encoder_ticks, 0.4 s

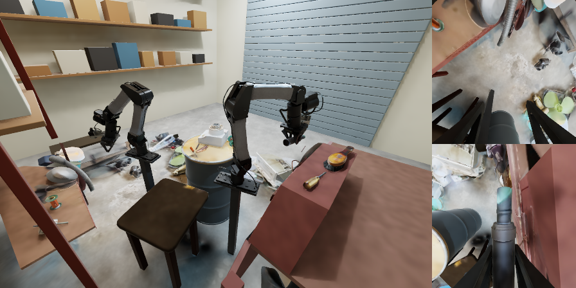R joints -49 79 76 -71 -2 -20, 195 -508 195, 21 -16 -96, -48 -87 4, 35. L joints 97 66 28 -30 -2 -24, -42 528 34, -10 35 -93, 85 51 11, 71. Camera -638 -481 592, 79 36 -49, 42 -91 0
1494,2950,2916,1237,2028,1823,35,3154,2802,2366,1708,2026,1770,71

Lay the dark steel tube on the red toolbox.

1380,3090,3091,1189,1961,1707,0,2923,2799,2398,1618,1985,1611,71
